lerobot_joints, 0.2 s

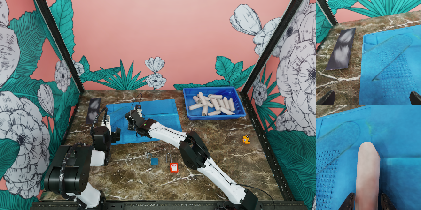R joints 52 159 138 -26 19 44, 459 193 22, 65 31 -69, 13 -94 -30, 33. L joints -1 92 22 44 -10 7, 385 329 81, 89 17 -43, 9 -98 -19, 96. Camera -119 64 891, 64 -1 -77, -1 -100 1
{"right_j1.pos": 51.7, "right_j2.pos": 159.0, "right_j3.pos": 137.6, "right_j4.pos": -25.8, "right_j5.pos": 19.0, "right_j6.pos": 43.6, "right_grip.pos": 35, "left_j1.pos": -1.2, "left_j2.pos": 91.6, "left_j3.pos": 21.9, "left_j4.pos": 44.0, "left_j5.pos": -10.5, "left_j6.pos": 7.3, "left_grip.pos": 99}

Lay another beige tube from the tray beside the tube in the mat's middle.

{"right_j1.pos": 51.2, "right_j2.pos": 158.5, "right_j3.pos": 137.7, "right_j4.pos": -26.1, "right_j5.pos": 19.4, "right_j6.pos": 43.5, "right_grip.pos": 42, "left_j1.pos": -1.2, "left_j2.pos": 91.6, "left_j3.pos": 21.9, "left_j4.pos": 44.0, "left_j5.pos": -10.5, "left_j6.pos": 7.3, "left_grip.pos": 99}
